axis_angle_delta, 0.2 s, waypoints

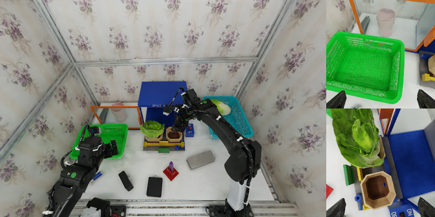R 398 -49 221, 24 54 -81, 96 -24 12, 95. L 256 302 243, 78 17 -60, 21 -98 -1, 96. Camera -60 -4 860, 66 2 -75, 0 -100 -3

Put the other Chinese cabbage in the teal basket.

right position: -1.5 3.7 1.2; rotation: 0.59 0.74 0.33 6.7; gripper: 9.6
left position: 0.0 0.0 0.0; rotation: 0.50 0.14 -0.85 0.1
